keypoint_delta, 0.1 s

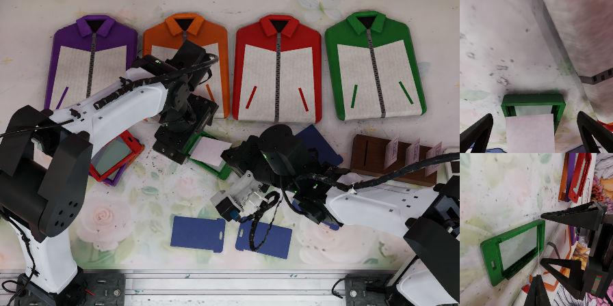R -16 806 252, -70 59 40, -50 -81 30, 0. L -83 843 296, 19 98 -9, 51 -2 86, 89. Camera 872, -1 95 30, 100 1 0

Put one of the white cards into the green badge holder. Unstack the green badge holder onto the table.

R499498500499496503504503500 L501509500501501501496498493
